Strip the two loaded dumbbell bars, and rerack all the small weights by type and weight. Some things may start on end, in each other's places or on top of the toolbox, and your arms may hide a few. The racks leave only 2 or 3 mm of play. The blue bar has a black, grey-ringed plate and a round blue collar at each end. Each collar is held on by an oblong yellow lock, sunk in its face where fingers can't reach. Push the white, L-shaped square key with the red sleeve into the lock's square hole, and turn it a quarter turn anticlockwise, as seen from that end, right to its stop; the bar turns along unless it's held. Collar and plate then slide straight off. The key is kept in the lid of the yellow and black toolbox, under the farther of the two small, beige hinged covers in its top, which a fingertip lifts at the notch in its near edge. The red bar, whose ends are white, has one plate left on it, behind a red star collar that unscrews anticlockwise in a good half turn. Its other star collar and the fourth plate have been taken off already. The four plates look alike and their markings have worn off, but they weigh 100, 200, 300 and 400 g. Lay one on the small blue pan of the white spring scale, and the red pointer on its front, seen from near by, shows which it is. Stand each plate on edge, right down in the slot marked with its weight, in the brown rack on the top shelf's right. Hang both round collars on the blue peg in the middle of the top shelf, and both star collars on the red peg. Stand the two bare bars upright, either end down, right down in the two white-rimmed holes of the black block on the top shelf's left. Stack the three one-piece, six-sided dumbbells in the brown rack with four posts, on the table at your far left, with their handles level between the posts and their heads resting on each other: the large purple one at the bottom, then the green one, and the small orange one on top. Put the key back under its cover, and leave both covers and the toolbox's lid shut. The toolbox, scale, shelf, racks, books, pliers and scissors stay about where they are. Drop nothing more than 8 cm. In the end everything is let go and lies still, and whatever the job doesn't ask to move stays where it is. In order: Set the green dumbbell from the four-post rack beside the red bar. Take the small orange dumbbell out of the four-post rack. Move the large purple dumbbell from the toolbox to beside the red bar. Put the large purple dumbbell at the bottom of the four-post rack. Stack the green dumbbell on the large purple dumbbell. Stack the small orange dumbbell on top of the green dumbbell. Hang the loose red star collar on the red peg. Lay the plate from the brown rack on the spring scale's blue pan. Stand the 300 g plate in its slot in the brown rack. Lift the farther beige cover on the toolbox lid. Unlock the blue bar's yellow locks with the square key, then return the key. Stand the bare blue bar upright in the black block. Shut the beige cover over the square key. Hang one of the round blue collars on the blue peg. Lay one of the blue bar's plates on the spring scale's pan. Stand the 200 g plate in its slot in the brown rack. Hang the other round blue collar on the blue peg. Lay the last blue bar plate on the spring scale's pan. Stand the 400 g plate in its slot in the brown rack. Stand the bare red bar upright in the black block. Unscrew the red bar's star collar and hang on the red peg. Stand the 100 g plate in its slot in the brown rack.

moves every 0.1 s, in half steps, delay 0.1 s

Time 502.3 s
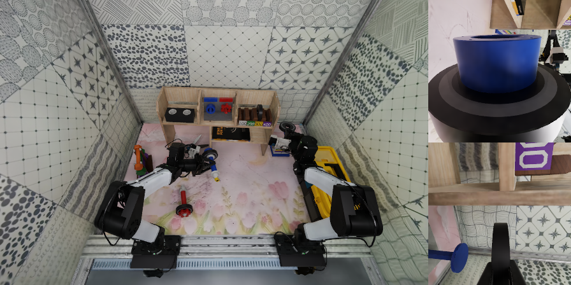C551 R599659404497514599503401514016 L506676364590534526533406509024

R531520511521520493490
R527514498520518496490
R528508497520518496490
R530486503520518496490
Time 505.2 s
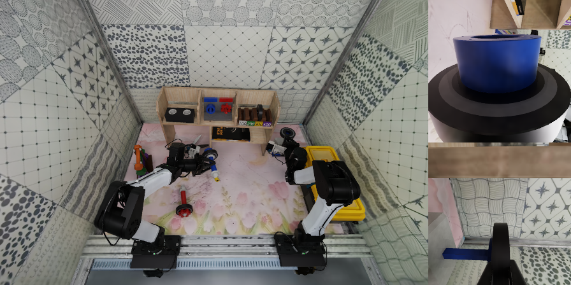C551 R605675408509503600499400504016 L506676364590534526533406509024

R499524496
R499528496
R499530496
R499528496
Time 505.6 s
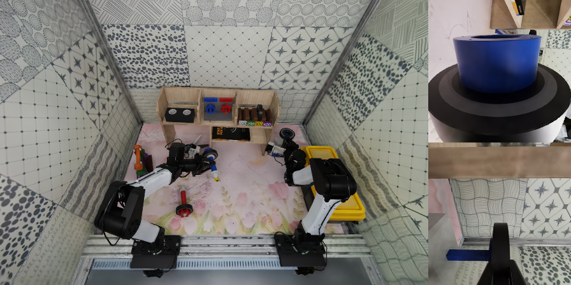C551 R605677408509501600499400501016 L506676364590534526533406509024

R499530496494500500490
R499534496492500501490
R499532496492500501490
R499530496492498501490
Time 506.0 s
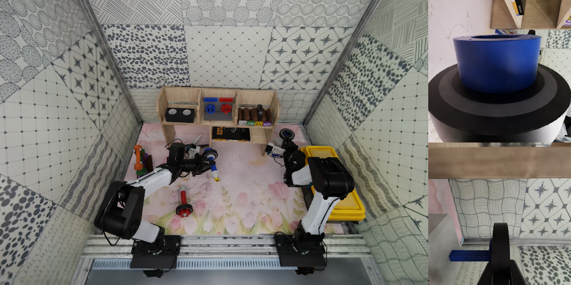C551 R605678408509499600499400499016 L506676364590534526533406509024

R499528496492498501540
R499528496490500501540
R499530496490500501538
R499536496485500501510
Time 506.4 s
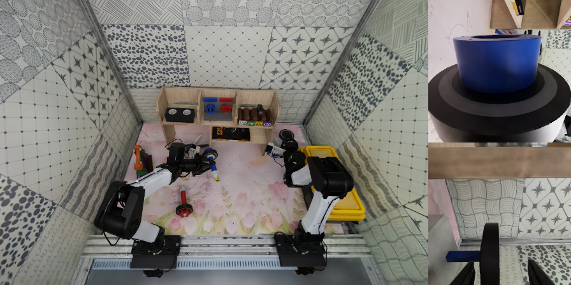C551 R605677408509497600499400497056 L506676364590534526533406509024

R499536496485500501505
R499532498487500500500
R497524499490500501500
R498516501494500500500
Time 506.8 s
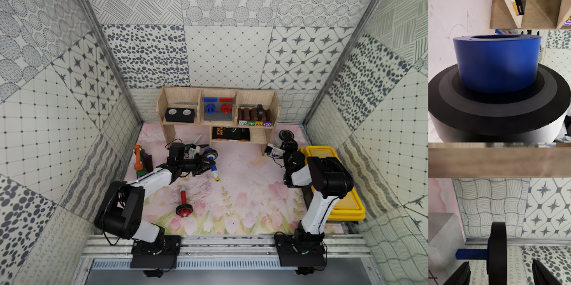C551 R605680407509501600499400501062 L506676364590534526533406509024

R500508500
R502502499
hold
hold
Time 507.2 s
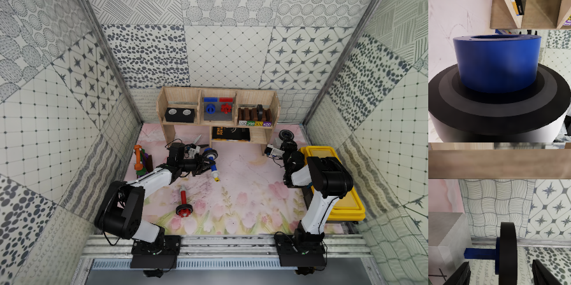C551 R604682407509504600499400504062 L506676364590534526533406509024

hold
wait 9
R497470509506498500473
R494440519513498500473
R495442518513500500486
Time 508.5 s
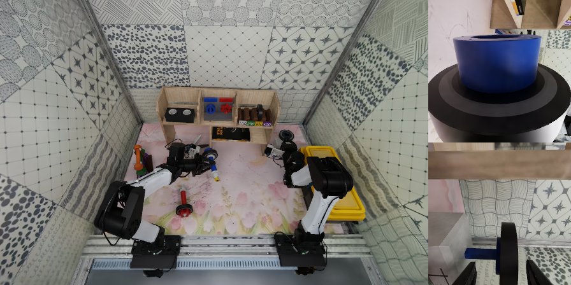C551 R604682407509504600499400504043 L506676364590534526533406509024

R497444516513500500500
R498466507507500502463
R499484503503500501463
R499486503503500501485
